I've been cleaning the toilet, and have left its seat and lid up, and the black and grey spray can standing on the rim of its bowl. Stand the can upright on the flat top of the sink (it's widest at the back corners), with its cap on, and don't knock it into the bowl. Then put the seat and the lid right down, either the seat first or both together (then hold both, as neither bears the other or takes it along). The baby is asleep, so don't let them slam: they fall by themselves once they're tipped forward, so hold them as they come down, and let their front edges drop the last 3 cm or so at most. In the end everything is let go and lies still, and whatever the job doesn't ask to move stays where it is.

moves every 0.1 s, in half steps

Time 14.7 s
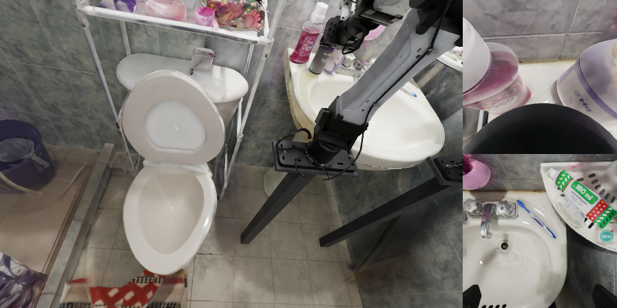C554 R675537398501588548600500499095 L594588422505573569600501492048

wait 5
L502506500
L502516500
L502522500
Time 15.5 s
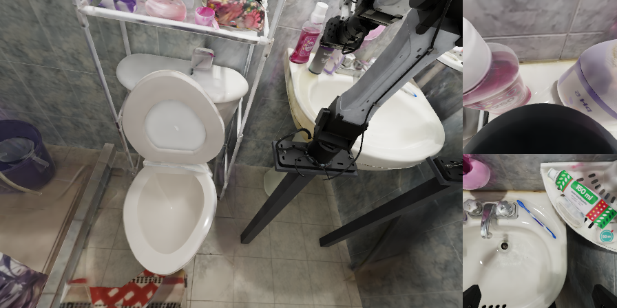C554 R675537398501588548600500499095 L593588422505572569600501492048

L500526500
L498528498
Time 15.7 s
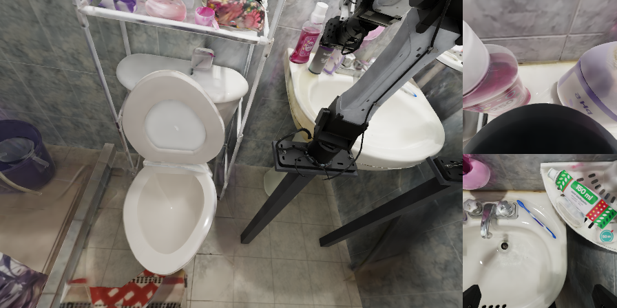C554 R675537398501588548600500499095 L594588423505572569600501492048

L499528496
L501522496
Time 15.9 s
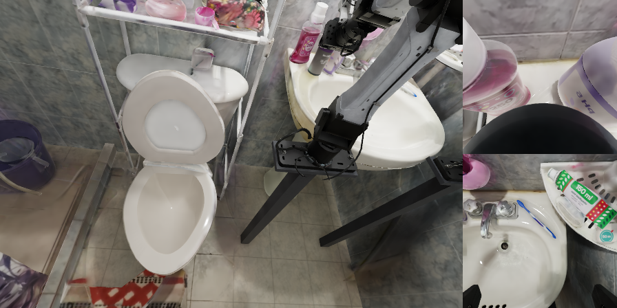C554 R675537398501588548600500499095 L594589423505572569600501492048

L501518496
L501518496
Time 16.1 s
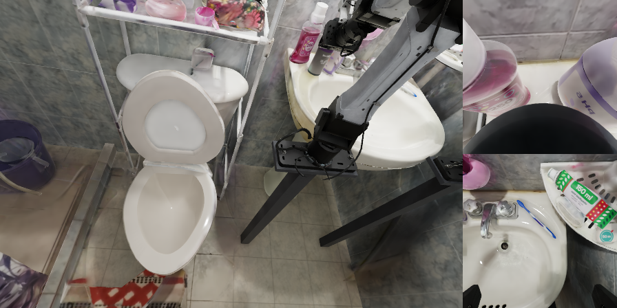C554 R675537398501588548600500499095 L594589423505572569600501492048

L501518496
L499516496
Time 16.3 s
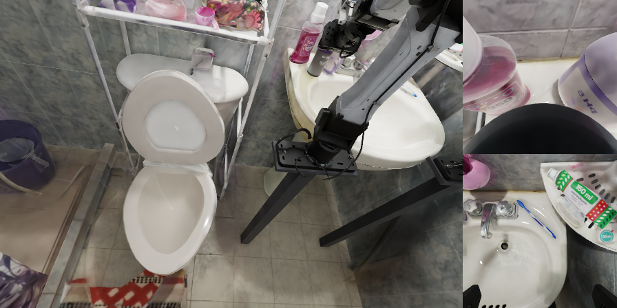C554 R675537398501588548600500499095 L594591423505572569600501492048

L500510498
L500504498
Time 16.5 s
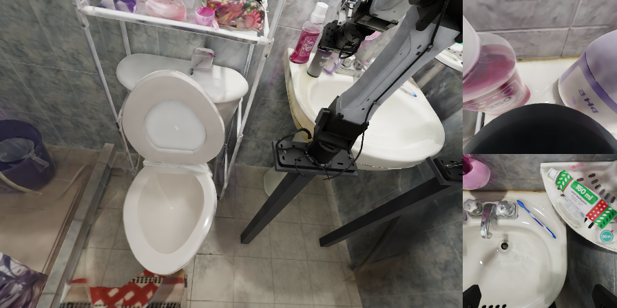C554 R675537398501588548600500499095 L594591423505572569600501492048

L500504498
L498504498
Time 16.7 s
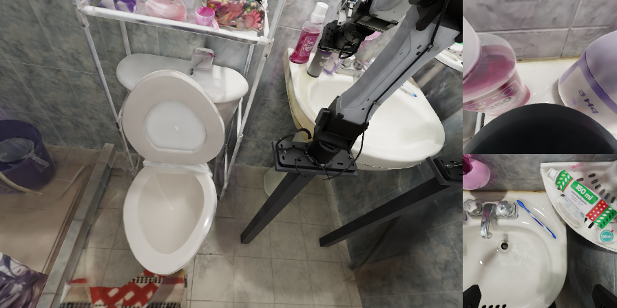C554 R675537398501588548600500499095 L594591423505572569600501492048

L501504496
L501504496
L501504496
L498504498
L499504496
L499504496
L501504496
L501504496
L498504498
L498504498
L498504498
L501504496
L501504496
L501504496
L500504498
L498502498
L500502498500500500526
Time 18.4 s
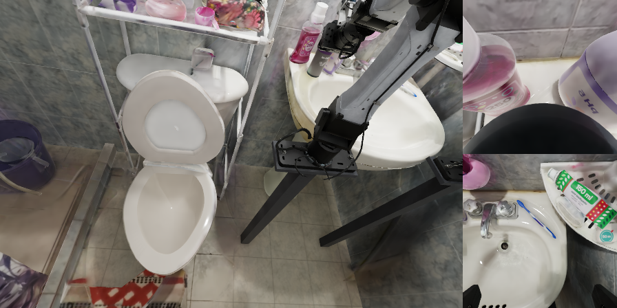C554 R675537398501588548600500499095 L594591423505572569600501492051

L500502498500500500526
L500502498500500500517
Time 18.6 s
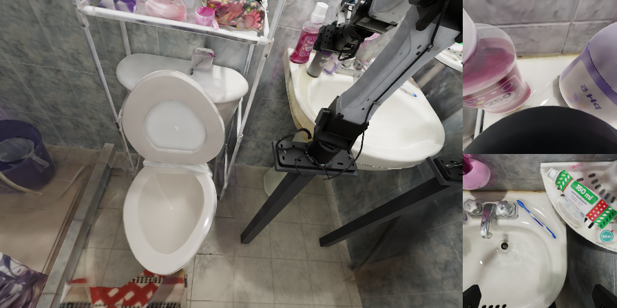C554 R675537398501588548600500499095 L593592422505573568600501492072

L501494504
L501492506
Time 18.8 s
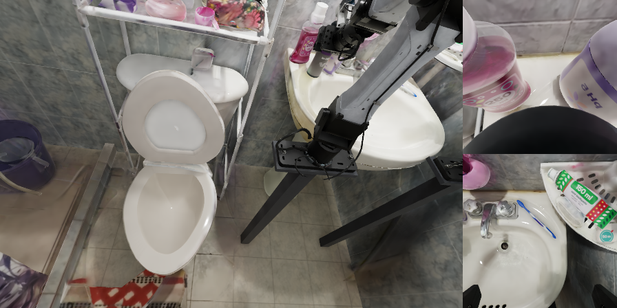C554 R675537398501588548600500499095 L593592422505573568600501492072

L501492506
L500476490
L499460473
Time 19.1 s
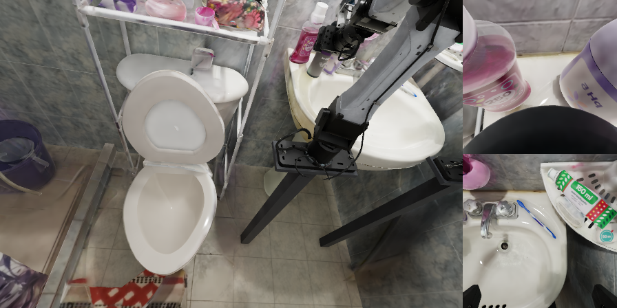C554 R675537398501588548600500499095 L593592421505573568600501492072

L492430440
L487410412502496498500
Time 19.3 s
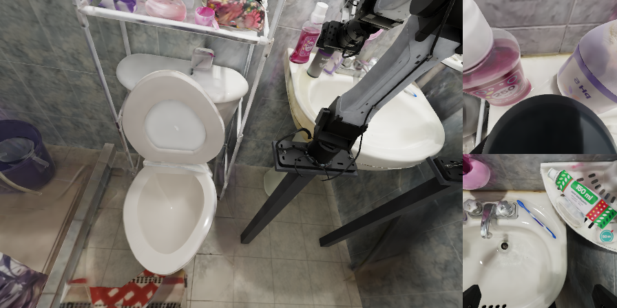C554 R675537398501588548600500499095 L593585417506571570600500491072

L458428383497480495500
L431462362487464494500
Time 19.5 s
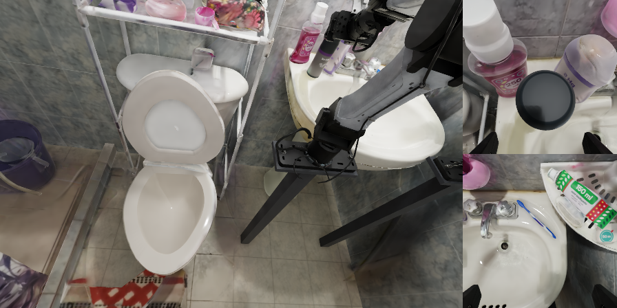C554 R675537398501588548600500499095 L591576410506568573600498494072

L405502349479450492507
L393520345475442492507
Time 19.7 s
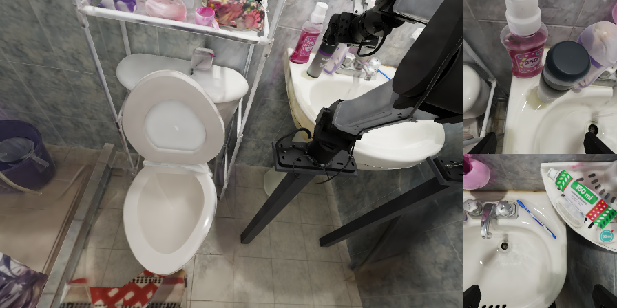C554 R675537398501588548600500499095 L585574399501570572600494505076

L385530348475436492507
L378530352477432490500
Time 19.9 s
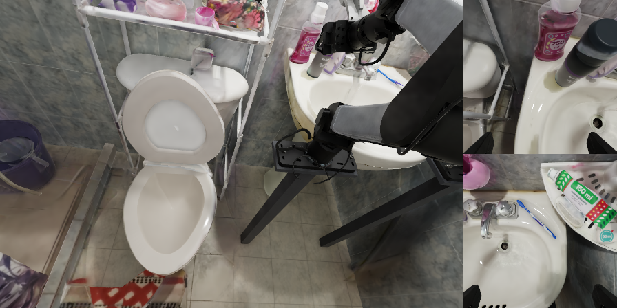C554 R675537398501588548600500499095 L577573389492571570598491520080

L377540368479436490500
L379544381481440491500
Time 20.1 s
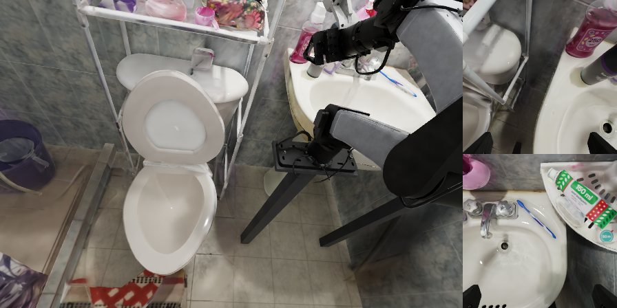C554 R675537398501588548600500499095 L566574379481572566591488540081

L399552407484452489500
L423550429490468488500
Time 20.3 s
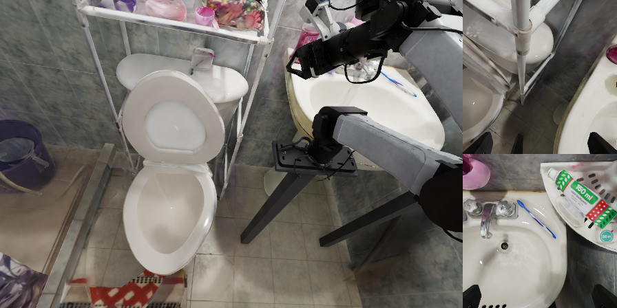C554 R675537398501588548600500499095 L555578371469575558581488558081

L439548455496482489506
L442544471504490491506
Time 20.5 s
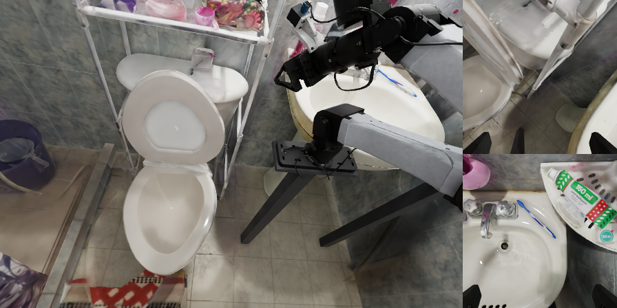C554 R675537398501588548600500499095 L548583366465578552572487568085

L424548491512488492505
L403552507519486495500
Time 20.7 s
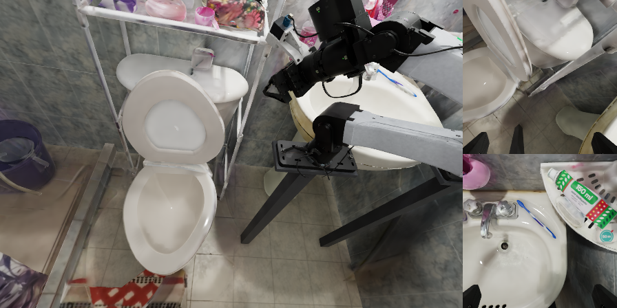C554 R675537398501588548600500499095 L541588362463579549564484575088

L386558522523484498500
L370552532528480505500
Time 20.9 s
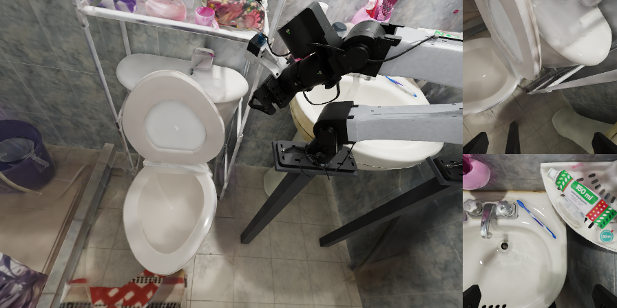C554 R675537398501588548600500499095 L534596361465582546556479580088

L360538536530476512500
L348528534531472518500
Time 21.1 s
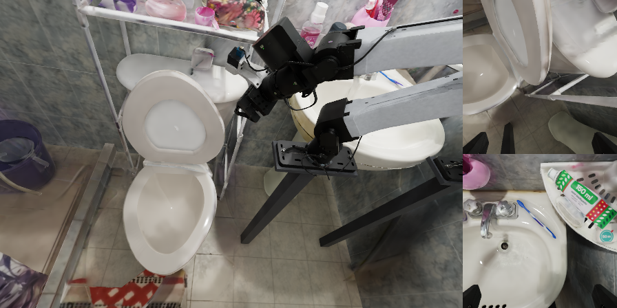C554 R675537398501588548600500499095 L525604362465582545549475584088

L340522531531466522505
L337522526531462522505
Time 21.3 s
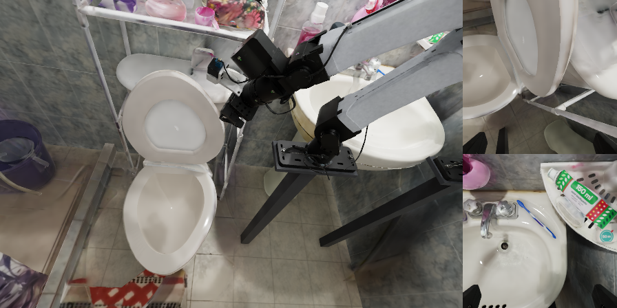C554 R675537398501588548600500499095 L516611363463582544540471587091

L353508525528466523500
L362492522526470525500
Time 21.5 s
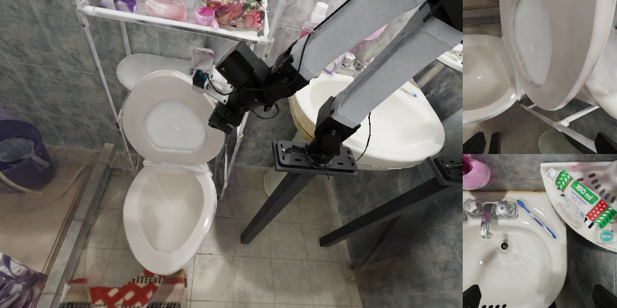C554 R675537398501588548600500499095 L509616364459580544532468589093

L393466520521480528500
L424460515516488523500
